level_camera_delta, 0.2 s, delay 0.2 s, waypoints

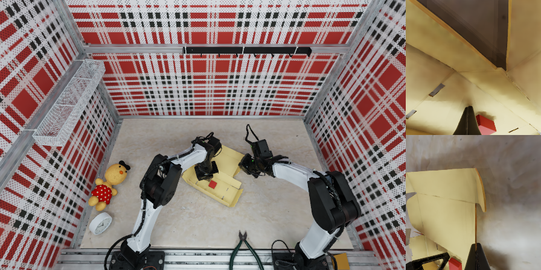R 187 848 477, -36 84 41, 73 53 -43, 1. L 26 895 438, 14 99 -7, 96 -12 25, 0. Camera 911, 0 78 62, 100 0 0

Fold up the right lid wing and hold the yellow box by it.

R487492482502496503499 L495510497499499502501
